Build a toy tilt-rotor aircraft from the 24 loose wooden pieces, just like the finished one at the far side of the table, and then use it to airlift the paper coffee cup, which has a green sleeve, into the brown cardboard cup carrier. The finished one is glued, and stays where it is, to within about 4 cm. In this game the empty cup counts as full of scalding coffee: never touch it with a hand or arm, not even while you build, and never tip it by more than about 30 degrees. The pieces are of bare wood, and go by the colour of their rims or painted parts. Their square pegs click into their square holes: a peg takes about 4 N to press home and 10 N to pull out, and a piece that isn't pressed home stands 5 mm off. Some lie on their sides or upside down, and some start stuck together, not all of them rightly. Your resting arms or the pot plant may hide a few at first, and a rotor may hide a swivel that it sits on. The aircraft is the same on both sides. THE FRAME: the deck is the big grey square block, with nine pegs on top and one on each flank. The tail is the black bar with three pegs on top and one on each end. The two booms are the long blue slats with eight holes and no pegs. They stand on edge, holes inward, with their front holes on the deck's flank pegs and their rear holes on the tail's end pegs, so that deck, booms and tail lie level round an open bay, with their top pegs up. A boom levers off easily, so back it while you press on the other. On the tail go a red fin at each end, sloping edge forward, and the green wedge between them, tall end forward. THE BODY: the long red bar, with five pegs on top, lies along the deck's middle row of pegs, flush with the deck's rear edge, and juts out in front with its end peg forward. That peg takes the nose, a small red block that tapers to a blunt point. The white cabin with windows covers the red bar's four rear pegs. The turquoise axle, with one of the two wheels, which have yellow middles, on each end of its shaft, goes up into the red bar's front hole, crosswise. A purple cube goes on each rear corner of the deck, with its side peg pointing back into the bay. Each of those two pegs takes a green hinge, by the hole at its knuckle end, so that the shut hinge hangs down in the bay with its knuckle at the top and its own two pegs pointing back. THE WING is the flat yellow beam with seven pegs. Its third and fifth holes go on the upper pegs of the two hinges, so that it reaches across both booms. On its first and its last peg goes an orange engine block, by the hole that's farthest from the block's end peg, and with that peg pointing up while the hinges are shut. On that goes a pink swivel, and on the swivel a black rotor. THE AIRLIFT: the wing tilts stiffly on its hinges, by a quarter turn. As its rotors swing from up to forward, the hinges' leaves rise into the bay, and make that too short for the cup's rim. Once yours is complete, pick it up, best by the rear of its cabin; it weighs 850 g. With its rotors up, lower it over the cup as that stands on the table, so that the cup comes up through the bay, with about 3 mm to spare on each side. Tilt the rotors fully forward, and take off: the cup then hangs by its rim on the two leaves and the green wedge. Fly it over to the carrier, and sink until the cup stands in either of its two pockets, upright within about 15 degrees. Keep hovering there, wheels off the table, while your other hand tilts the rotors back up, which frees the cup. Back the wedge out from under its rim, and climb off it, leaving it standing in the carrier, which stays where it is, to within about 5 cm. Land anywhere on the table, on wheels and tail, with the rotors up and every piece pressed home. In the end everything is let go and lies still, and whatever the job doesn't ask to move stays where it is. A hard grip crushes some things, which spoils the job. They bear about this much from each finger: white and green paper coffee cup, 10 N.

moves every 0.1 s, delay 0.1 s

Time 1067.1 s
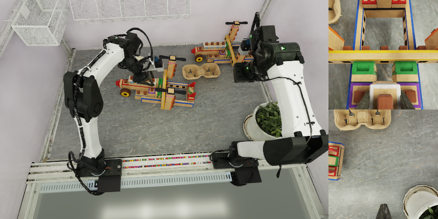C562 R573646362498591541600500505000 L485670377558581493499493400031

L499457513506486490490
L503464513508492490490
L506469514509496490490
L507471514510498490490
L507471514511499490490
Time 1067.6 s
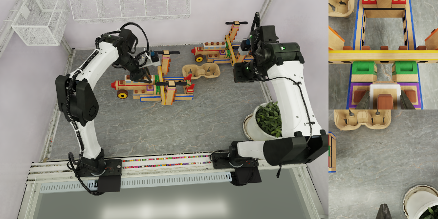C562 R573646362498591541600500505000 L483666377559581497511489401031

L507470514511500490490
L507471513511500491490
L507475511509500491490
L508480509507501492490
L509486506505502494490
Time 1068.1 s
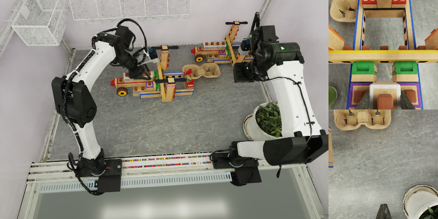C562 R573646362498591541600500505000 L483661380563578505512496401031

L507492505503502496490
L504495503502501498490
L503498503
L502501502
L501502501
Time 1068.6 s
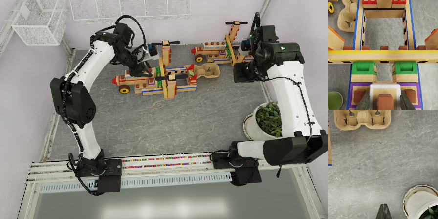C562 R573646362498591541600500505000 L484658380565576506511498401031

L501503501
L501503500
L501503500
L497501502500497500490
L494498503500494500490
L491498504500490499490
L487497503500486499490
L482497503500483500490
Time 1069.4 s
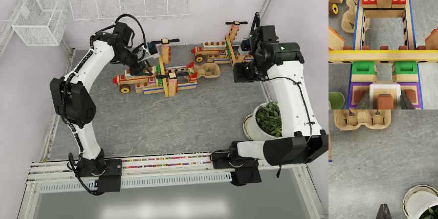C562 R573646362498591541600500505000 L484658382566574509516498401031

L479496505500480500490
L478496510502478501490
L476498513502476502490
L474500516502474503490
L473502518503472503490
